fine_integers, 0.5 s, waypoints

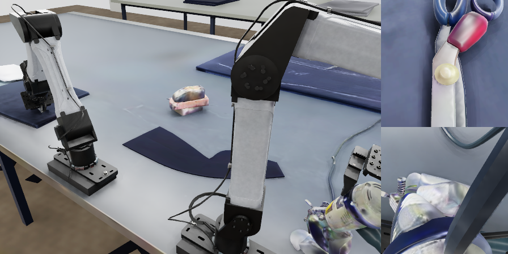R 115 -432 167, 16 23 -96, 9 -97 -22, 94. L 136 701 25, 25 76 -59, 95 -31 0, 25. Camera -377 -412 535, 70 52 -50, 59 -80 0
11518,-43160,16704,-28985,-1052,-2507,9360,13626,70115,2521,-19556,-14134,-9843,2549

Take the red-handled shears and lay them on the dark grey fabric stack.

11162,-42381,15711,-28676,-1092,-2037,9438,13596,69682,1971,-19672,-14226,-9750,5978
